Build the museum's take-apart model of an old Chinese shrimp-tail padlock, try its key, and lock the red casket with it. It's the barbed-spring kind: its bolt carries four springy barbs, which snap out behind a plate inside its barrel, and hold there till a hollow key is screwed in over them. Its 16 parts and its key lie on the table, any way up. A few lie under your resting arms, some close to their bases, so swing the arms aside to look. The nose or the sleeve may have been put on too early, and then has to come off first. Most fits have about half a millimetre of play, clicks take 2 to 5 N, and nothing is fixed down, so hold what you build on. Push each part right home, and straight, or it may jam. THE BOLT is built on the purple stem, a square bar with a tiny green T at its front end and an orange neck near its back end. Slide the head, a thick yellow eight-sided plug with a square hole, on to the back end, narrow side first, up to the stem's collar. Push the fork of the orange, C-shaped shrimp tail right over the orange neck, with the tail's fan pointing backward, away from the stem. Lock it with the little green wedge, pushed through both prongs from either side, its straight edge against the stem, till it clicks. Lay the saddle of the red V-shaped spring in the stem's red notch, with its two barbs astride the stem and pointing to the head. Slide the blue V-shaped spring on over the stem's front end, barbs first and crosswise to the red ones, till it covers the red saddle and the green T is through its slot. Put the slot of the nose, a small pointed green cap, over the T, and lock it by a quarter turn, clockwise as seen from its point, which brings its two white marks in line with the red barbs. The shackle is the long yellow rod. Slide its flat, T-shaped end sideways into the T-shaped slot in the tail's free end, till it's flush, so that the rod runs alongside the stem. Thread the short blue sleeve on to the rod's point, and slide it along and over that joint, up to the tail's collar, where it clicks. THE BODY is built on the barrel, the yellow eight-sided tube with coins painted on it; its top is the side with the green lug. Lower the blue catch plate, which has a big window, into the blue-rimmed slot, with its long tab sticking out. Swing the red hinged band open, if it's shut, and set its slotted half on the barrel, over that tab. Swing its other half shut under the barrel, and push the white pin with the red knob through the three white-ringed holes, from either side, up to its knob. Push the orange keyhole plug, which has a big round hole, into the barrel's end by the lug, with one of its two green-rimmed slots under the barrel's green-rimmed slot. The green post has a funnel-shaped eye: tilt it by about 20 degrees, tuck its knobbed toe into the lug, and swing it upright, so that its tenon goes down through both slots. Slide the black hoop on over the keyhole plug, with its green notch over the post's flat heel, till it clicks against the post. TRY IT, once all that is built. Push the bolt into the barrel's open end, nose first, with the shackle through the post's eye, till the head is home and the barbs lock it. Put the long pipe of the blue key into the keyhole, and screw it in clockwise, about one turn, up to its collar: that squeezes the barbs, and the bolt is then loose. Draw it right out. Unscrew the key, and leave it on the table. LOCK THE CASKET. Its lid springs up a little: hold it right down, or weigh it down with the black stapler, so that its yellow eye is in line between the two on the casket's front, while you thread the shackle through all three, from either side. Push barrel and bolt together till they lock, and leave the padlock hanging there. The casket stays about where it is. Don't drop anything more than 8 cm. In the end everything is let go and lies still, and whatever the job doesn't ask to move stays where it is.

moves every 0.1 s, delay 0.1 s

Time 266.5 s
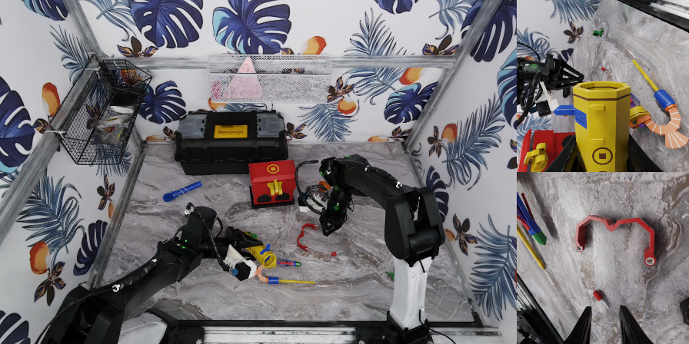C551 R553708358482594470534534588028 L498690335589543513472576441041

R507496511505457534500
R502499519512459532500
R499502525518461530500
R496504531522464527500
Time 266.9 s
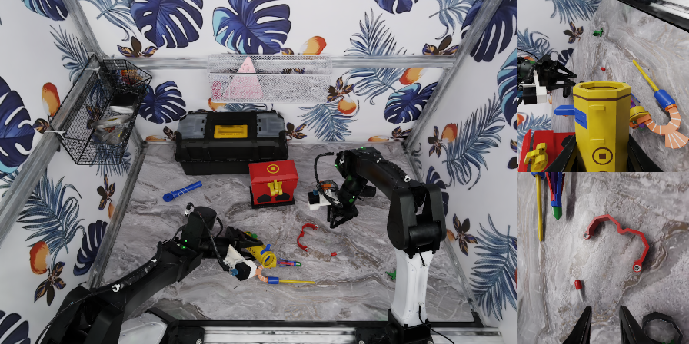C551 R556706364467589469488528595028 L498690335589543513472576441041

R494506537526467524500
R490519523518476518500
R487531506509484512500
R490530496502490507500
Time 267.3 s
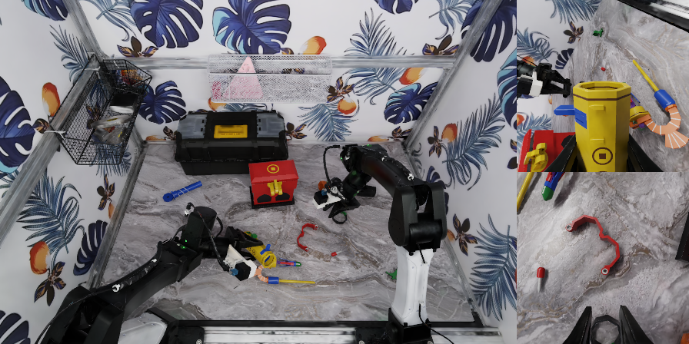C551 R554706373457588480458500591028 L498690335589543513472576441041

R494523495498495504500
R495513499499496503500
R496510498497497503500
R497510496496498502500
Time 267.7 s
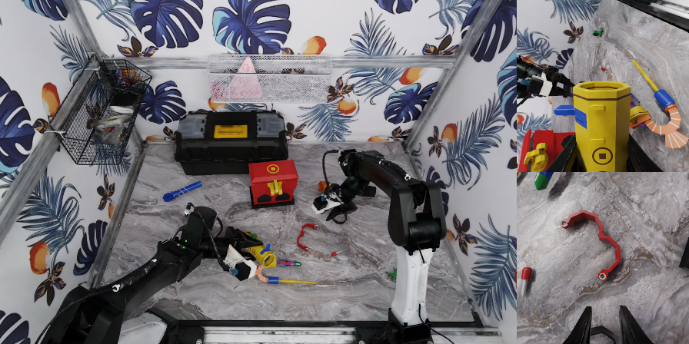C551 R553711373456588481454496589028 L498690335589543513472576441041

R497510495495498502500
R498508496496499501500
R499504497497499501500
R499500498
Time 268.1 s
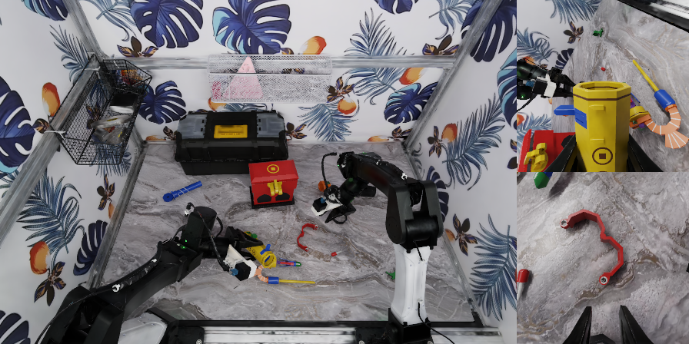C551 R552713372455586478453498588028 L498690335589543513472576441041

R500498498
R500498499
hold
hold
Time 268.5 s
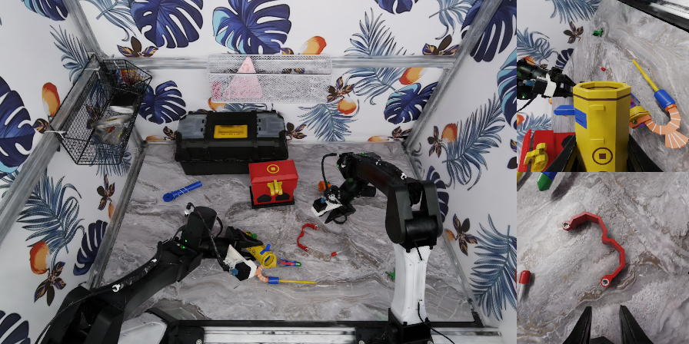C551 R552713372454586477452498588028 L498690335589543513472576441041

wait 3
R497506499
R494512498500499499500
R492518497500498499500
R492521496
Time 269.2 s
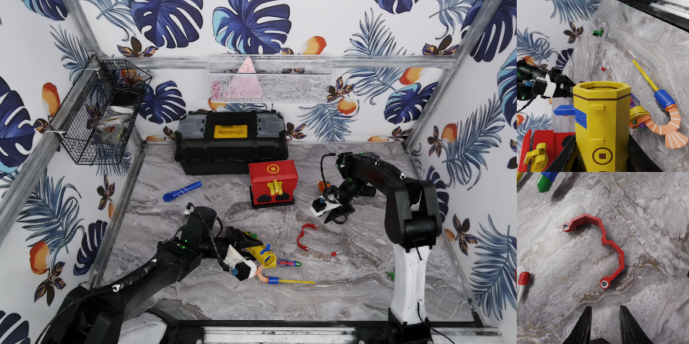C551 R551714372454586477451498587028 L498690335589543513472576441041

R495519497
R496516499
R497513501
R497513500
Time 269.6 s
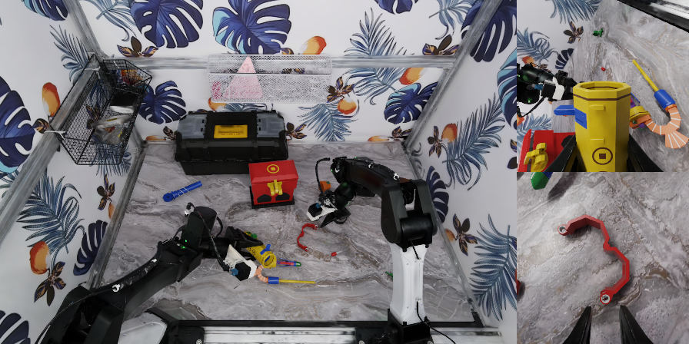C551 R549718370455586475449498586028 L498690335589543513472576441041

R497513499
R497513498
R496513498
R498511498
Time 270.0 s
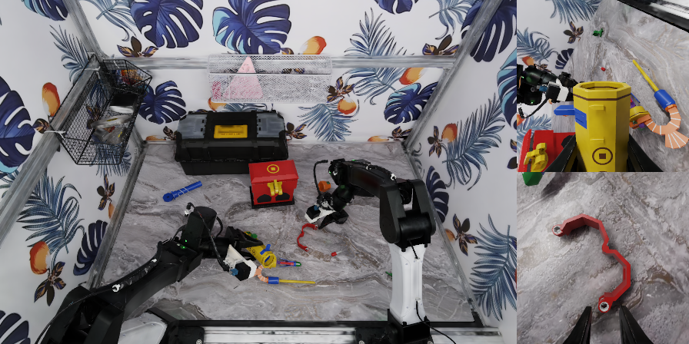C551 R548720370455586476449498586028 L498690335589543513472576441041

R499509499
R500507500
R500506500
R501505500
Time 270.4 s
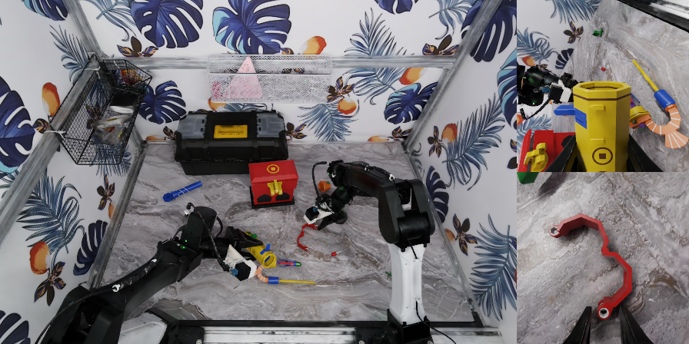C551 R547721370455586476449498586028 L498690335589543513472576441041

R501505499
R500504499
R501503500
hold
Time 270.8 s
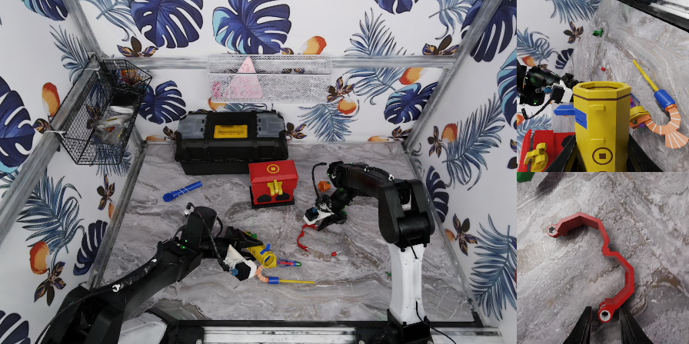C551 R547722370455586476450498587028 L498690335589543513472576441041

hold
hold
hold
R501500499500499500472
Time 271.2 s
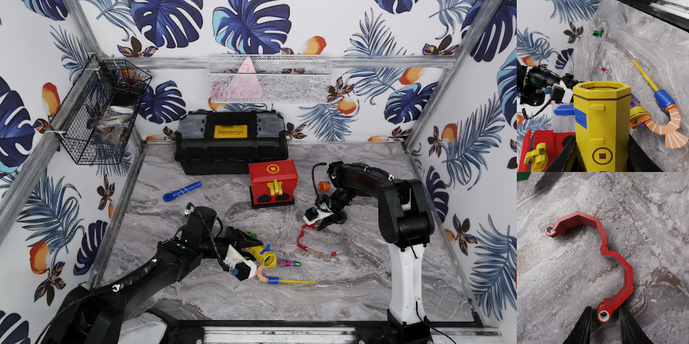C551 R547723370455586476451498587028 L498690335589543513472576441041

R500500499500499500472
R500500499500499500489
R500500499500499500489
R501500499500499500489
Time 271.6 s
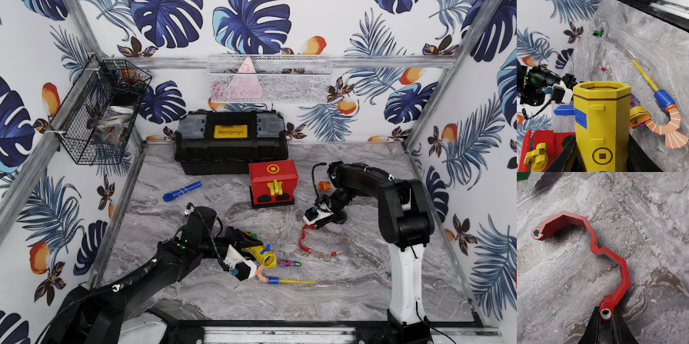C551 R547723370455586476451498587012 L498690335589543513472576441041

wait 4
R498482506502504500490 L505485516503496492490
R495464512504508500490 L510469532505492484490
R486439523515517505490 L510466539505491481490
R476415534527525510490 L509469538503491481490
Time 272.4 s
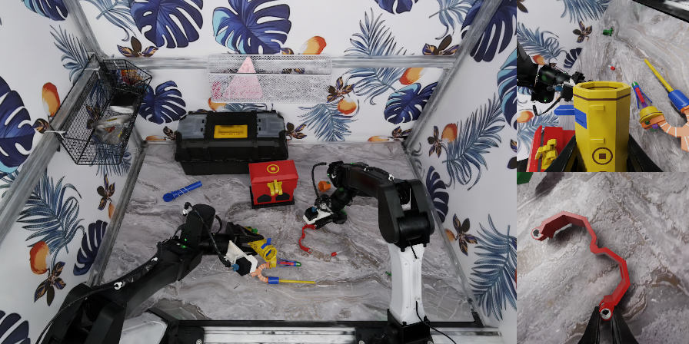C551 R547721370455586477453499588012 L500686339591536518480579442041

R469397532535529517490 L505477531501493484490
R464392528537529523490 L503484525500495488490
R463397522535525528490 L501490516500497492490
R462400519534521531490 L501492509501498495490
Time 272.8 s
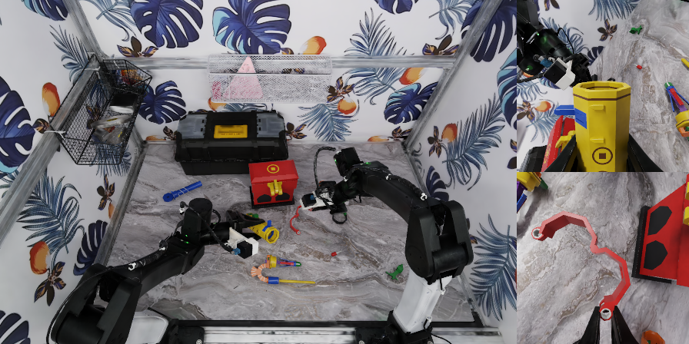C551 R540696374445582514476469592012 L501682348594524525495580441041

R462399514532516533490 L501493505502499496490
R462393510533513535490 L501495504
R465389502532509537490 L500498503
R468387495531506537490 L500500503
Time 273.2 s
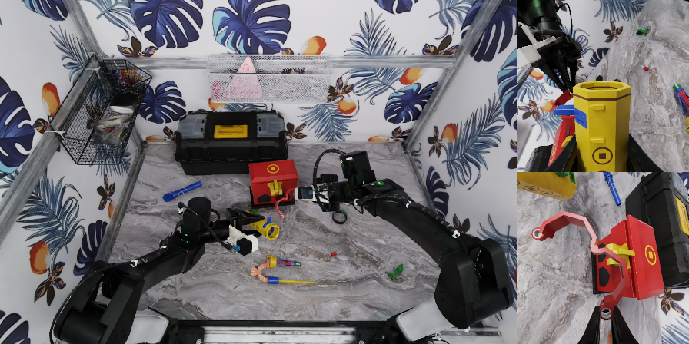C551 R531674373432560541500443582012 L501680349594521526498581442041

R475398487527503533490 L500501502
R481408481523501530490 L500501502
R481436485521498524490
R478459490521496520490
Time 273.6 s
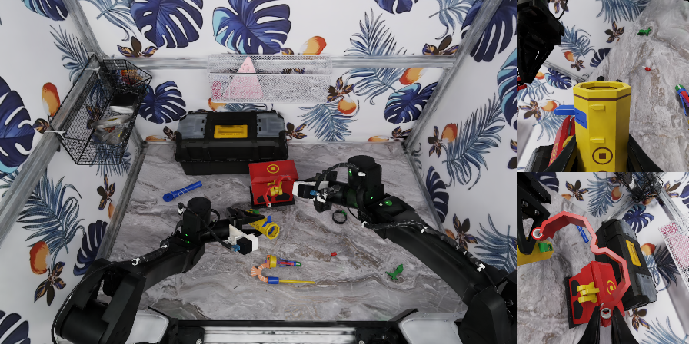C551 R523655367421533551517431571012 L501680350595520526499581442041

R475488490517495515490
R474506487514493512490
R477512484511494511490
R480510484511495511490
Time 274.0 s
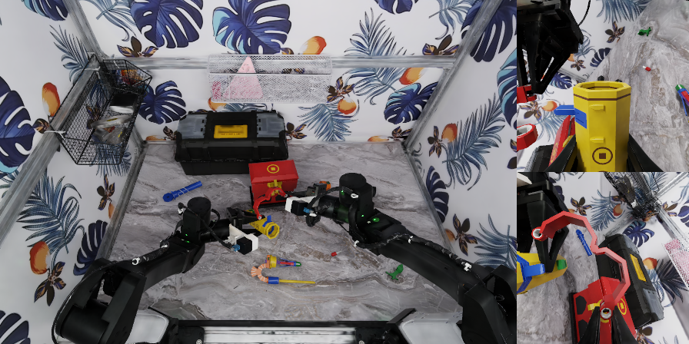C551 R515664361415527546515429569012 L501680350595520526499581442041

R486506481509497510490
R490508480507498508490
R495495489507500507490
R497481500508502508490 L501499499
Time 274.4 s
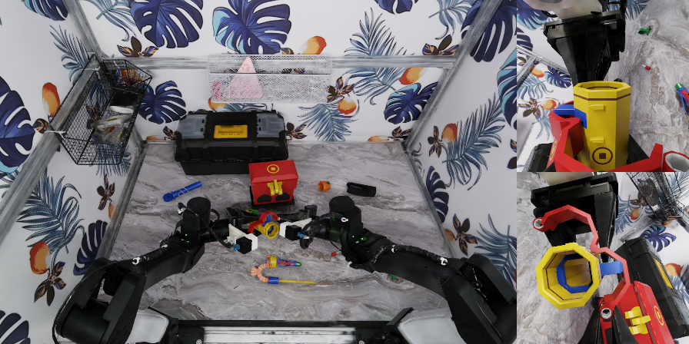C551 R511678353412527540511430571012 L501680350594520526499580441041

R498478505507502507490 L500497501
R498478505507502507490 L500497501
R498477505507502507490 L500497501
R498477504507502507490 L500497501
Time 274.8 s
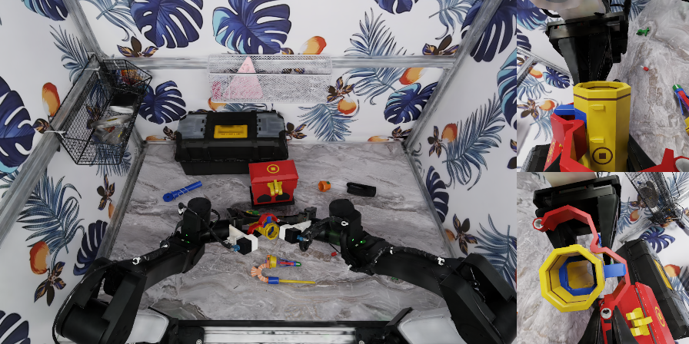C551 R511678352412526540511429570012 L501681349594521526499580440041

R498478504506502507490 L500498501
R499480503505502506490
R499483502504501505490
R500488501503501503490
